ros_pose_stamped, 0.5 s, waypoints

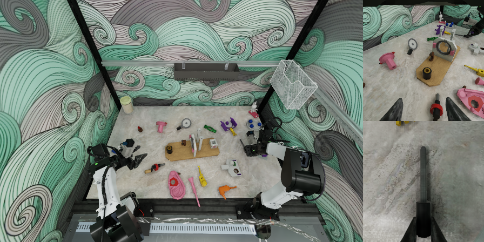R 340 -347 18, 43 10 -89, 16 -99 -3, 18. L 231 272 196, 65 -67 -36, -71 -70 1, 59. Camera -132 66 861, 65 1 -76, 1 -100 0
right_pose: {position: {x: 0.3396, y: -0.3466, z: 0.0185}, orientation: {x: -0.970, y: -0.075, z: -0.227, w: 0.035}}
right_gripper: {position: 0.0184}
left_pose: {position: {x: 0.2308, y: 0.2718, z: 0.1956}, orientation: {x: 0.762, y: -0.315, z: 0.520, w: 0.223}}
left_gripper: {position: 0.0591}

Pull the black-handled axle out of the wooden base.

right_pose: {position: {x: 0.3422, y: -0.3531, z: 0.0190}, orientation: {x: -0.970, y: -0.073, z: -0.232, w: 0.016}}
right_gripper: {position: 0.0000}
left_pose: {position: {x: 0.2309, y: 0.2712, z: 0.1958}, orientation: {x: 0.762, y: -0.316, z: 0.522, w: 0.217}}
left_gripper: {position: 0.0597}
